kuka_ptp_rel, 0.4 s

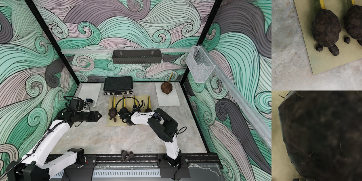R joints 53 112 65 -28 28 60, 300 -45 21, 52 -10 -85, -20 -98 -1, 36. L joints -9 60 49 -47 15 -6, 253 220 168, 46 -34 -82, -20 -94 28, 79. Camera -128 -67 880, 65 0 -76, -1 -100 -1

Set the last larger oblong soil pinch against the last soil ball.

R: PTP_REL {A1 2.32, A2 -7.12, A3 0.47, A4 -8.32, A5 0.05, A6 1.38}
R: GRIP(38.4)
L: GRIP(79.3)
